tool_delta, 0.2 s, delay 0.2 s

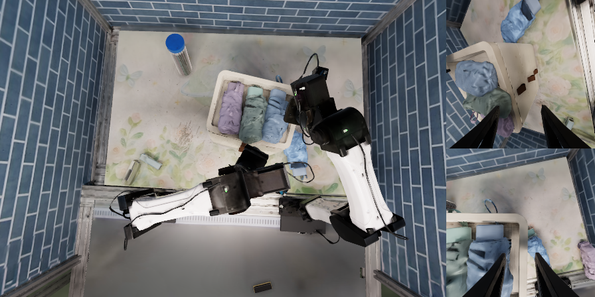R 219 622 191, 9 88 47, 97 2 -23, 44. L 76 634 41, 22 88 41, -41 47 -78, 63. Camera 926, -1 99 11, 100 1 0

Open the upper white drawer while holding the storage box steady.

R496503502498498500499 L487512506499490544495
